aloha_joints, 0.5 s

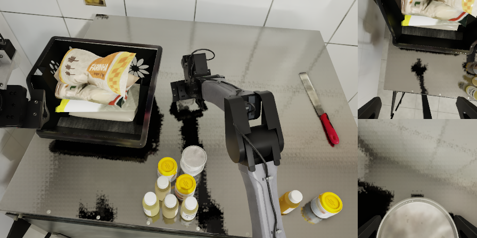R joints 14 142 109 -15 0 -1, 606 -79 15, 63 15 -76, 24 -97 1, 90. L joints 13 76 98 -85 6 12, 269 277 308, 44 1 -90, 0 -100 -1, 92. Camera -18 -3 702, 58 -5 -81, -2 -100 5
[0.226, 1.335, 1.706, -1.488, 0.098, 0.203, 1.00, 0.246, 2.477, 1.895, -0.263, 0.005, -0.021, 0.98]

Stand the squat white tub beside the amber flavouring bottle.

[0.226, 1.335, 1.706, -1.488, 0.098, 0.203, 1.00, 0.246, 2.478, 1.895, -0.251, 0.005, -0.021, 0.98]
